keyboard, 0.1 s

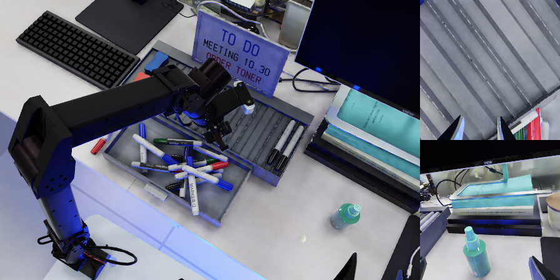R 305 702 79, 30 8 95, 94 17 -31, 88. L 24 765 403, 36 92 15, 37 0 -93, 28. Camera 867, 0 90 43, 100 0 0

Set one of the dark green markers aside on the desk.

L> a15 w1 e3
